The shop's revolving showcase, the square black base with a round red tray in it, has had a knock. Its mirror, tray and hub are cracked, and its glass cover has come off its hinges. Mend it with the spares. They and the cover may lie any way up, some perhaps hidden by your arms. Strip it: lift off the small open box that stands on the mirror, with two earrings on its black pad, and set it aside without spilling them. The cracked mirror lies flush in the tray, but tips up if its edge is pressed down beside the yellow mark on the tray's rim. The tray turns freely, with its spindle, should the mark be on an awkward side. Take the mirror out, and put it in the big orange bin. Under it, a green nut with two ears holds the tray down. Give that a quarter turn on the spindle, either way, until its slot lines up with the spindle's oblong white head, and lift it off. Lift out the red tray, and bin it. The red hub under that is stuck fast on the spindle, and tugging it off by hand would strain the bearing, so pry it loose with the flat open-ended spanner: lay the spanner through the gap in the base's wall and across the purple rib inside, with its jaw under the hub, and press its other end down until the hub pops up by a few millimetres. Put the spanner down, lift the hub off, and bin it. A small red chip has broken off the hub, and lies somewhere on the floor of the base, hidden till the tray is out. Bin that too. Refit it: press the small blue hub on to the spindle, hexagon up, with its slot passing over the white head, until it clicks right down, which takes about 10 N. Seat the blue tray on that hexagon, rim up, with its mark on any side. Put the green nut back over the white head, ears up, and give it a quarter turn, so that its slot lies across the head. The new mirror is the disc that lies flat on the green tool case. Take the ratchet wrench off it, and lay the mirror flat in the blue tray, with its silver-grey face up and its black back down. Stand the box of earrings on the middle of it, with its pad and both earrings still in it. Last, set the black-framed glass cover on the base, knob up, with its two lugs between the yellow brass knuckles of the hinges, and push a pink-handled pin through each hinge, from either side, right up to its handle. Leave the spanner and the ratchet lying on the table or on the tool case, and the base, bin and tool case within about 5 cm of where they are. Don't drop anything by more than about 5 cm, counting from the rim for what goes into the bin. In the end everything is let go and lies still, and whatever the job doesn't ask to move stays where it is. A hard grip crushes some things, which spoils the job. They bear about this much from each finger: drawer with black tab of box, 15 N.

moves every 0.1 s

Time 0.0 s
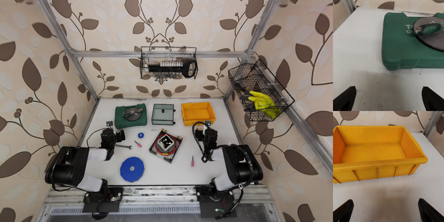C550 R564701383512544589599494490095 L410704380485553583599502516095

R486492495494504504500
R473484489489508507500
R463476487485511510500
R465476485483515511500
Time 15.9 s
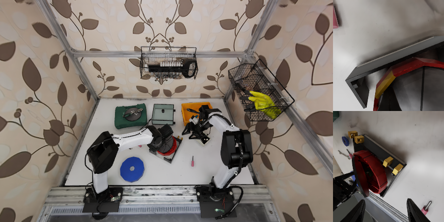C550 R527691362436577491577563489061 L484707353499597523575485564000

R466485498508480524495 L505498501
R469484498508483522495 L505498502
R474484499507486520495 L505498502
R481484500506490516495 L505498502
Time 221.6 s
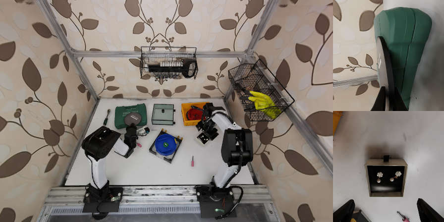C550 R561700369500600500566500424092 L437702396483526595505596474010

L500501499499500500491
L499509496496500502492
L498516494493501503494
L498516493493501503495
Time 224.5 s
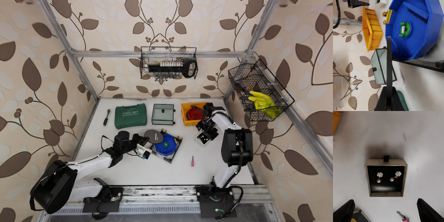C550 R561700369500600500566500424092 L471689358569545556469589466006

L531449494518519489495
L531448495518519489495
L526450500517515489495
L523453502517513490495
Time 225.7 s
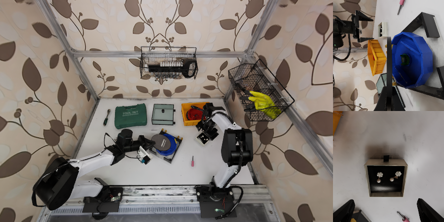C550 R561700369500600500566500424092 L481686350584543534464590475006

L514458509516505490495
L513458510516504490495
L513458511516503490495
L513458512516503490495
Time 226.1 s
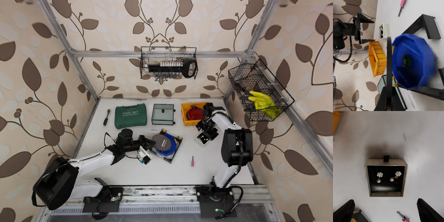C550 R561700369500600500566500424092 L482684350585541533465591477006

L511461511515502490495
L508468509513502491495
L505478506510501494495
L503483504507500495495
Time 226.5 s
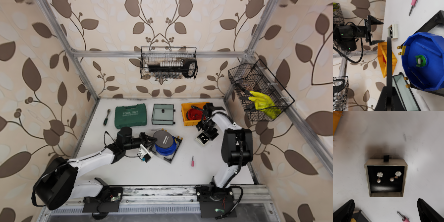C550 R561700369500600500566500424092 L485678351588534534469594486006

L502487504505499497495
L501491503504499497495
L500494502
L499497501
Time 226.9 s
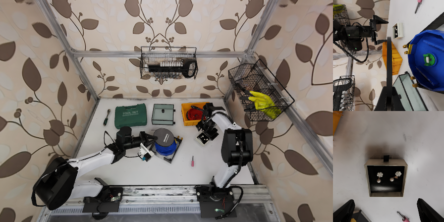C550 R561700369500600500566500424092 L485675352589530535472596490006

hold
L499502500
L499503500
L499504500
L499504500
L499503500
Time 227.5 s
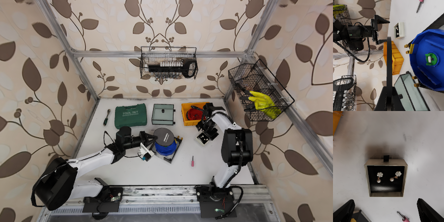C550 R561700369500600500566500424092 L485674352589529536473596491006

L499503500
L499503500
L499503499
L499503499
L500510499
L500518499
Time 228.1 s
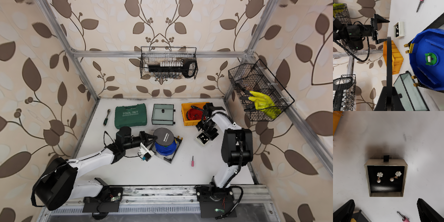C550 R561700369500600500566500424092 L485675352589529536473596490006

L501524500
L502528501
L503526502
L503523502
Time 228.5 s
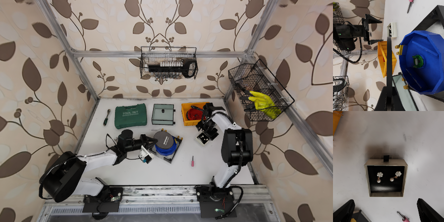C550 R561700369500600500566500424092 L485684352588531536471595488006

L503521502
L503520502
L504519503
L505516503503501499495
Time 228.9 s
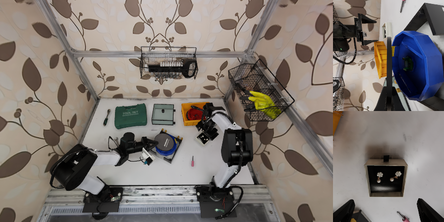C550 R561700369500600500566500424092 L486690352588532535471595488006

L505514503
L503509502
L503508501
L503509501
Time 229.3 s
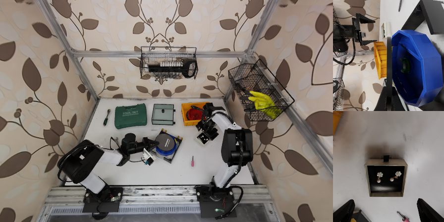C550 R561700369500600500566500424092 L487693353588530536472595490006

L504511501
L502511500
L502509501
L503508501
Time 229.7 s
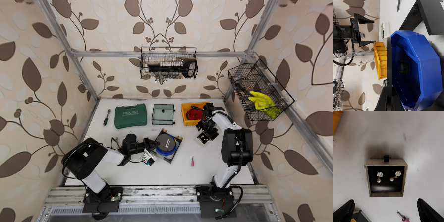C550 R561700369500600500566500424092 L488695353589530536472596490006

L503509501
L503509501
L502506501
L501504501
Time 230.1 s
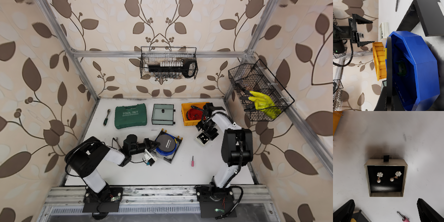C550 R561700369500600500566500424092 L488696353589530536472595490006

L501504501
L501504501
L501504501
L501504501
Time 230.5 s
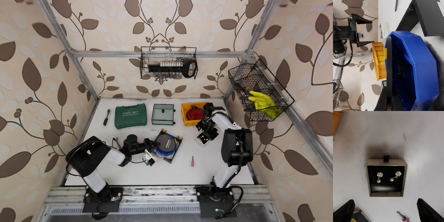C550 R561700369500600500566500424092 L488697353588530536472595490006

L501502501
hold
hold
hold
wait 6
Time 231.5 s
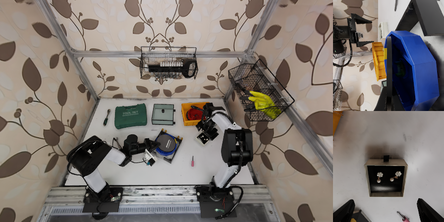C550 R561700369500600500566500424092 L489697353589530536472595490006

hold
L500500500500500500514
L500500500500500500511
L500500500500500500508
L499503499
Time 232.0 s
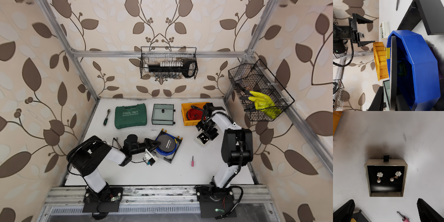C550 R561700369500600500566500424092 L489697354589529536472596491016

L499503498
L499503499
L495503497
L490503495
L486503494
L483503491
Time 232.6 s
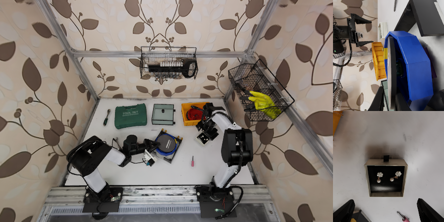C550 R561700369500600500566500424092 L488698353588530536472595490016

L482499491
L483497491
L481479490
L479463488
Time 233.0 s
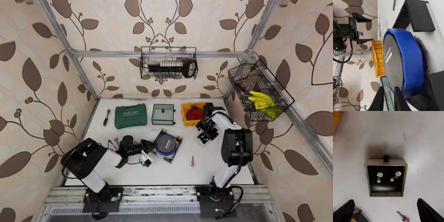C550 R561700369500600500566500424092 L483694352588529537473596490016

L483468489
L489490488497502502500
L494517490492502506500
L495521493492502506500
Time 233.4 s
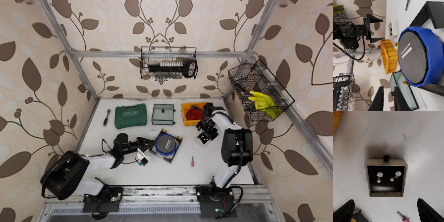C550 R561700369500600500566500424092 L480686351589526537475597494016

L496514494495501504500
L497510495496501503500
L497508497497501502500
L498505497
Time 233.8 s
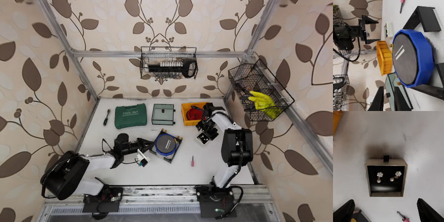C550 R561700369500600500566500424092 L479688350589530536472595490016

L499502498
hold
hold
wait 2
R500514507502500501500 L499501500495497500500
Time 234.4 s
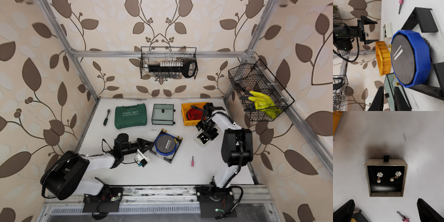C550 R561700370500600501566501424092 L479689349589530535471595489016

R501528513504500501500 L498501501489495499500
R501534514504500501500 L497501502487493499500
R501537506500500501500 L496500504482490499500
R501534499497500501500 L496499505479488499500
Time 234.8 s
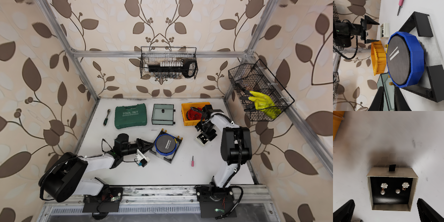C550 R561707372500600504566503425092 L478691348587535535472593476016

R501529495496500501495 L496499507476486499500
R501526492495500501495 L497497509476485499500
R501521493496500501495 L498497509475485499505
R501518494496500501495 L498498507475485499505
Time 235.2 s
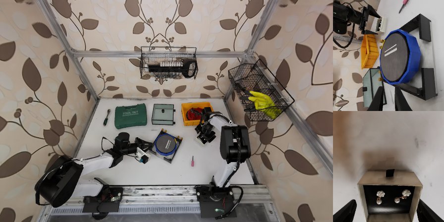C550 R561711371500600503566502424086 L477692349583543536477585452019

R501514496497500501495 L497499507475484499500
R501513496497500501495 L497499506475483499500
R501512496497500501495 L497498507476482499500
R501512495496500501495 L497497507476482499500
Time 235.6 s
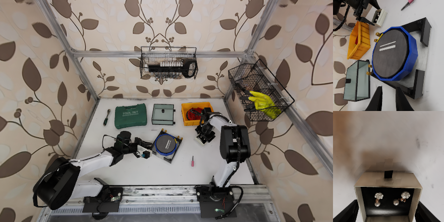C550 R561712371500600503566502425079 L475694349579551535484572433020

R501511495497500501495 L497496507477481500500
R500507497498500501495 L496496507477481500500
R500502498499500501495 L496496507478481500505
L496496507478480500505
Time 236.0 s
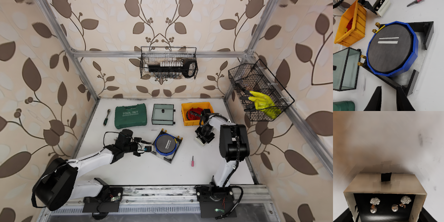C550 R561715370499600500566501425073 L474695350572560535497552415023

L496496506479480500505
L497496506479479500500
L496497507479479501500
L496497507480478501500
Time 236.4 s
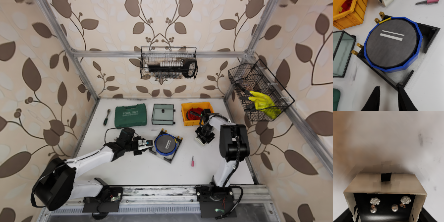C550 R561715370498600500566501425073 L473695350566568533513534407027

L495499507480478502500
L495502506480477502500
L495503506480477503500
L495501506481476503500
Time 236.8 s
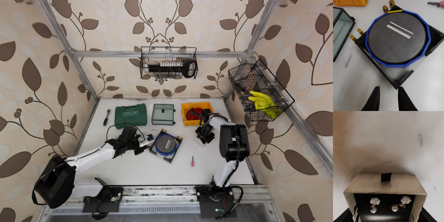C550 R561715370498600500566501425073 L471696351558575531530515406027

L495500506482476503505
L495500506483475503505
L494501506483475503505
L494501507484474504500
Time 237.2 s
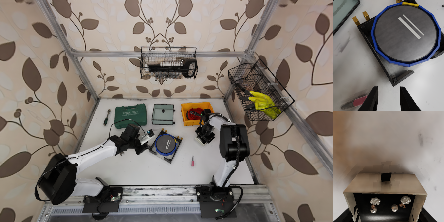C550 R561715370498600499566501425073 L470697351551581529547502412032

L494500507484474504500
L494500507485474505500
L494500506486474505500
L493501506487473506500
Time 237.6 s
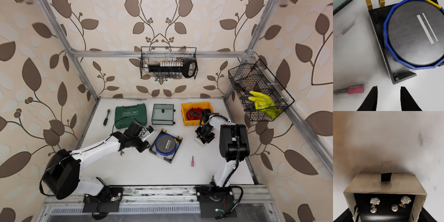C550 R561715370498600499566501425073 L469698352541588525568490427033

L493501505488473506500
L493500506488472506500
L493500506489472507500
L492500506490472507500
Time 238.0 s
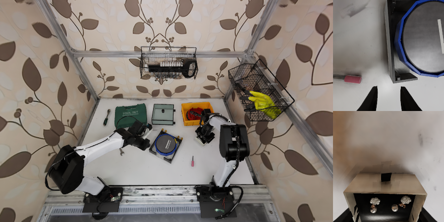C550 R561715370498600499566501425073 L468699352531593522583484447033

L491501505491471508500
L491501505492471508500
L491501505493471509500
L491501506494471509500
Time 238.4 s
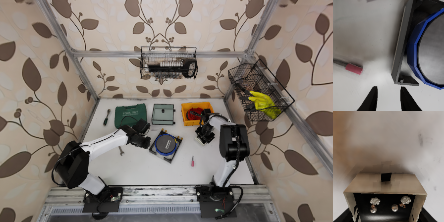C550 R561715370498600499566501425073 L467700352521596519595485471033

L490501506495471510500
L489501505495470511500
L489500505497470511500
L488500504497470512500
